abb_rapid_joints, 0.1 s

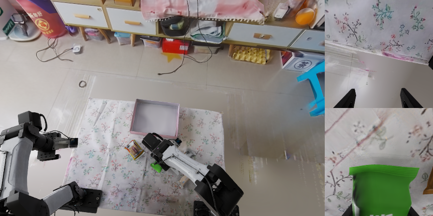R joints 53 108 67 -49 0 91, 196 -52 16, -1 0 -100, -62 -78 0, 54. L joints 29 76 59 -74 0 105, 180 410 124, -1 0 -100, -97 -24 0, 62. Camera 70 -48 920, 41 3 -91, 10 -99 2
T_ROB_R: MoveAbsJ [52.5,107.9,67.0,-49.3,-0.2,91.0], vmax, fine, tool0;
T_ROB_R: g_MoveTo 53.9;
T_ROB_L: MoveAbsJ [28.9,75.8,59.3,-73.8,-0.2,104.6], vmax, fine, tool0;
T_ROB_L: g_MoveTo 62.3;

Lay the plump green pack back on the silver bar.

T_ROB_R: MoveAbsJ [52.5,106.6,68.2,-51.4,0.1,90.9], vmax, fine, tool0;
T_ROB_R: g_MoveTo 52.1;
T_ROB_L: g_MoveTo 63.1;
